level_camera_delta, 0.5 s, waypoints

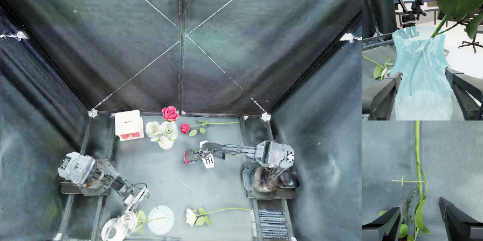R 181 1103 293, 14 99 2, 17 -1 -99, 43. L -120 1004 -6, 80 2 -61, -61 1 -80, 61. Camera 1149, 2 90 44, 100 -2 0

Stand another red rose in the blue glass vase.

R501521500500501500484 L500500500
